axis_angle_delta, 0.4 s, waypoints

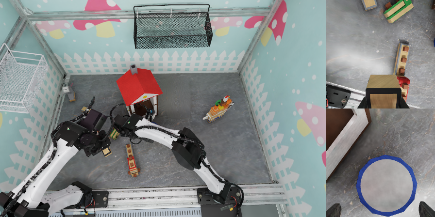R 308 28 70, 43 -25 -87, -51 -86 0, 92. L 185 204 183, 17 -11 -98, 47 -86 18, 31. Camera -105 -27 986, 51 -3 -86, -3 -100 2

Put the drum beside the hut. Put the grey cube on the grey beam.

right position: -0.8 -0.6 2.4; rotation: -0.28 -0.06 -0.96 1.7; gripper: 9.3
left position: 0.0 -0.1 0.0; rotation: 0.13 0.31 -0.94 0.7; gripper: 0.0
